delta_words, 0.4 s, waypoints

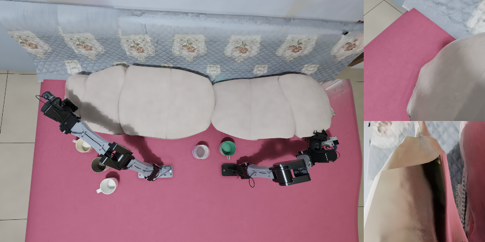R 838 1029 139, 25 11 96, 15 98 -15, 52. L -517 1036 238, -48 69 54, 74 -1 68, 0. Camera 1220, 9 98 15, 100 -9 0

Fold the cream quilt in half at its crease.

R left 5 down 30 near 9 tipnear 2 cw 3 tipleft 11 close 39 L near 1 tipaway 0
